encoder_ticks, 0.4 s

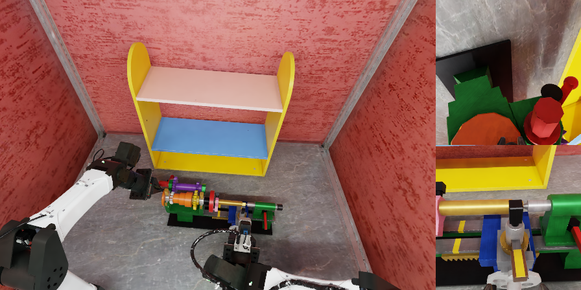R joints 73 73 35 -23 64 59, 217 -119 148, 92 -8 -38, -8 -100 1, 34. L joints -10 92 72 -48 23 -96, 349 178 156, 27 -44 -86, 94 -6 33, 9. Camera -60 -33 882, 66 0 -75, 4 -100 3
2875,2881,2443,1781,2780,2722,34,1937,3093,2869,1499,2305,952,9

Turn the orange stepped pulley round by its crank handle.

2875,2881,2443,1781,2780,2722,34,1927,3079,2806,1504,2301,943,0
